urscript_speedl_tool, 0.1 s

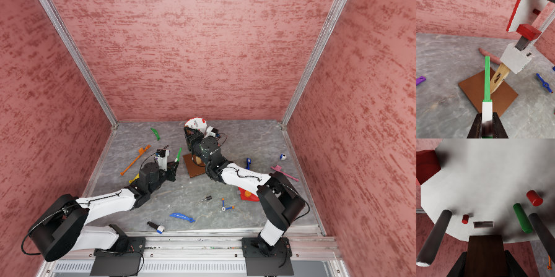R -92 591 523, -59 0 81, 0 100 0, 34. L -153 737 451, 46 35 82, 88 -29 -37, 9. Camera 889, 0 77 64, 100 0 0

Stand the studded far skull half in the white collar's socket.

speedl(in_tool([0.000, 0.012, 0.000, 0.00, 0.00, 0.00]), a=5) # right
rq_move(255) # right
speedl(in_tool([0.000, 0.000, 0.000, 0.00, 0.00, 0.00]), a=5) # left
rq_move(255) # left
